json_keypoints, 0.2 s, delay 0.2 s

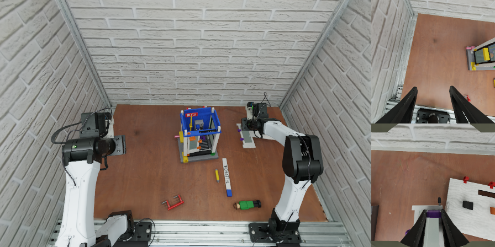R 521 -273 92, 63 3 -78, 5 -100 0, 25. L 248 338 292, 55 7 -83, 14 -99 0, 59. Camera -121 68 897, 62 0 -78, 1 -100 1
{"right": {"points": [445.6, -276.6, 185.4, 519.8, -250.3, 92.0, 522.0, -295.7, 92.1]}, "left": {"points": [181.4, 329.3, 392.0, 253.2, 299.5, 292.6, 242.4, 377.2, 292.4]}}

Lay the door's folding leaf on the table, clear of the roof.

{"right": {"points": [401.6, -279.2, 207.1, 480.4, -260.1, 117.2, 481.1, -292.0, 116.7]}, "left": {"points": [181.6, 329.3, 392.1, 253.4, 299.6, 292.7, 242.7, 377.1, 292.5]}}
